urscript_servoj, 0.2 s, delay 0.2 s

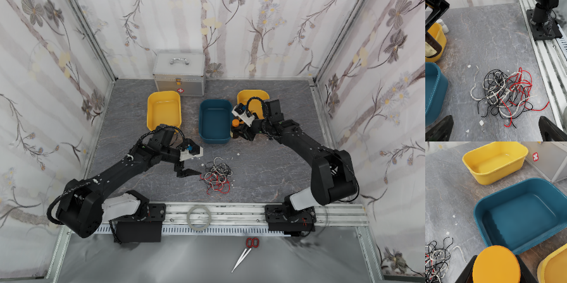R joints 19 83 53 -16 -37 -28, 318 -85 163, 33 75 -58, 90 -44 -6, 39. L joints -31 64 35 -22 45 45, 169 69 146, 3 -83 -56, -100 1 -7, 96. Camera -193 6 963, 48 1 -88, 1 -100 0
servoj([0.3371, 1.4533, 0.9230, -0.2787, -0.6442, -0.4899]) # right
rq_move(150) # right
servoj([-0.5353, 1.1170, 0.6105, -0.3825, 0.7833, 0.7818]) # left
rq_move(0) # left

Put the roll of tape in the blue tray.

servoj([0.3052, 1.4928, 0.8758, 0.0445, -0.2055, -0.1194]) # right
rq_move(255) # right
servoj([-1.0811, 0.7420, 0.4991, -0.7859, 0.2163, 0.3237]) # left
